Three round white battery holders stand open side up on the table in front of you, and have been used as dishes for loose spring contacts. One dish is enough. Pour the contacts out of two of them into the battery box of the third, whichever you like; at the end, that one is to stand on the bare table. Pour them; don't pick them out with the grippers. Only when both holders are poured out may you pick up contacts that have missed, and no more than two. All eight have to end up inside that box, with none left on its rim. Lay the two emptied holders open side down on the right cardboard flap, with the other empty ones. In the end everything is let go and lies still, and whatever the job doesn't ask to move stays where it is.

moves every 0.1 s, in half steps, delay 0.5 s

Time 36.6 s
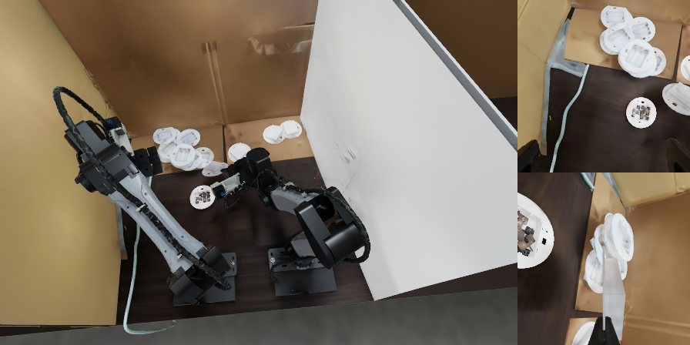C561 R467698366421545542479416549002 L420654343480582553593500536093

R525494576513506496499
R519492560513504498499
R517494560514504499499
R516496566514504499499
R521500583515506497499
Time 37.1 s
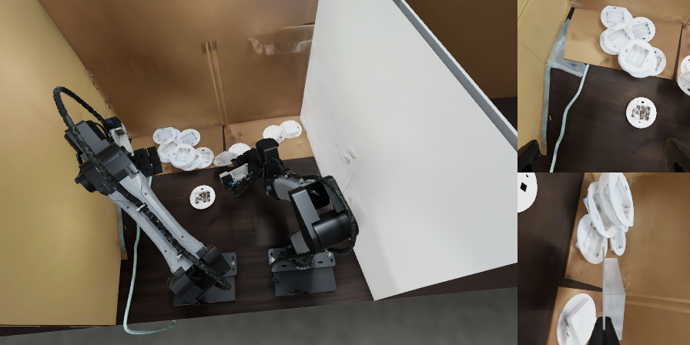C561 R474701377426548548477415548002 L420654343480582553593500536093

R516494566513504496499
R513496563513504496499
R514502568513506496499
R519514583513510494499
R517512564511508496499
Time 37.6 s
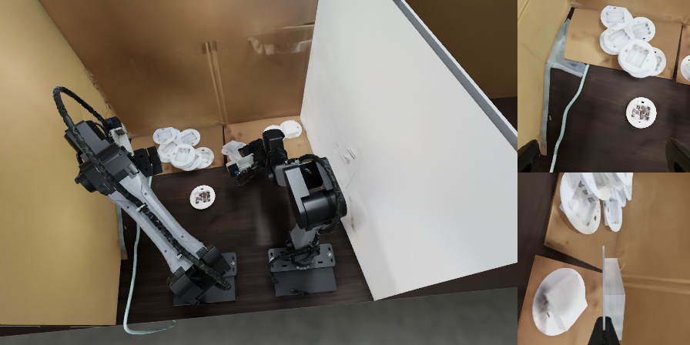C561 R480704390431547554477414545002 L420654343480582553593500536093

R515514562514510492499
R513514561516512493499
R514518566514514490499
R515518560514514492499
R512506547511512494499
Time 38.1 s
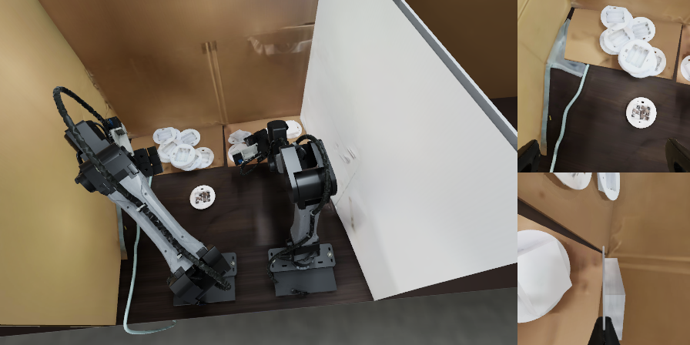C561 R484707404435547560476412542002 L420654343480582553593500536093

R510506536511510496499
R507508528509510496499
R506512523509510496499
R504512521507510495499
R505510519507510495499
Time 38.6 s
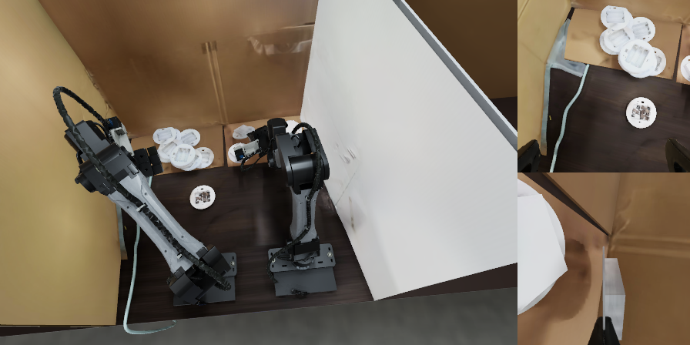C561 R486714413441546566474411538002 L420654343480582553593500536093

R503508517507508497499
R501508514507506497499
R498512510
R497508508
R497504506
